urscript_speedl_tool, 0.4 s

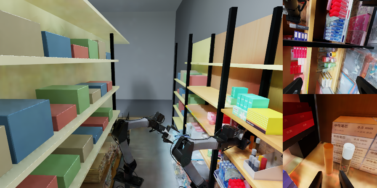R 678 506 895, 94 14 31, 32 -1 -95, 30. L 253 559 1047, 86 43 -28, -48 87 -14, 92. Camera 574, 0 21 98, 100 0 0

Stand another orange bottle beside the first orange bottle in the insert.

speedl(in_tool([-0.005, -0.004, 0.015, 0.04, -0.03, 0.01]), a=5) # right
rq_move(176) # right
speedl(in_tool([0.000, 0.000, 0.000, 0.00, 0.00, 0.00]), a=5) # left
rq_move(1) # left
